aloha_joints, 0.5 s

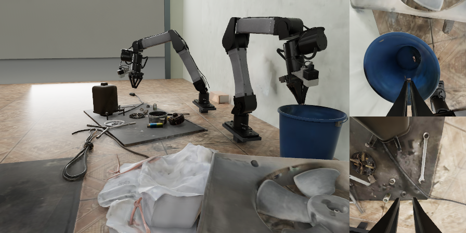R joints -25 119 105 -68 -6 -43, 399 -412 144, 16 5 -99, 32 -95 0, 28. L joints 109 72 69 -70 -1 32, -90 489 220, -12 26 -96, 97 -20 -17, 7. Camera 506 1255 410, -20 -94 -27, -98 21 0
[1.903, 1.254, 1.207, -1.224, -0.012, 0.560, 0.07, -0.440, 2.072, 1.827, -1.193, -0.104, -0.756, 0.30]

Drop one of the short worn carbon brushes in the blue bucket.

[1.941, 1.254, 1.244, -1.187, -0.003, 0.589, 0.03, -0.440, 2.072, 1.827, -1.193, -0.104, -0.756, 0.31]
